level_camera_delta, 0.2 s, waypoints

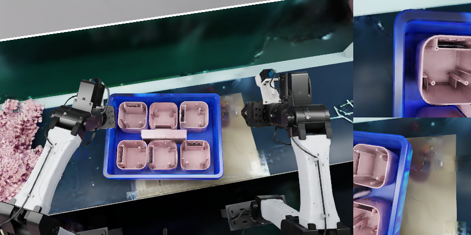R 222 789 279, -28 89 37, 96 24 16, 59. L -222 880 293, 9 94 34, 99 -11 4, 13. Camera 1051, 0 95 31, 100 0 0

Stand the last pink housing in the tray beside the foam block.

R499500500499500499501 L440430420501494492540
